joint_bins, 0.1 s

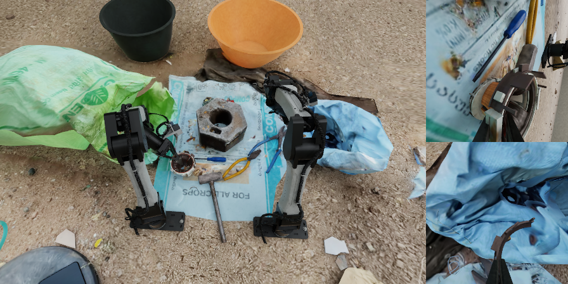R joints 6 121 102 -72 51 87, 418 -313 135, 8 -77 -63, -99 -15 6, 2. L joints 17 116 69 -83 39 63, 240 190 54, -29 -75 -60, -39 -48 79, 17. Camera -159 35 894, 50 1 -87, 6 -100 2

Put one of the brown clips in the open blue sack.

122 133 128 133 129 129 0 128 128 128 128 128 128 28
